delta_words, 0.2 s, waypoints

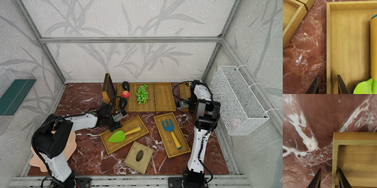R 353 867 569, 12 99 -4, 9 3 100, 29. L -142 862 462, 48 83 28, 50 1 -87, 29. Camera 886, 0 77 64, 100 0 0

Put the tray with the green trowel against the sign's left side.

R right 2 down 1 away 5 tipaway 1 close 1 L left 1 down 2 away 1 tipaway 0 close 1
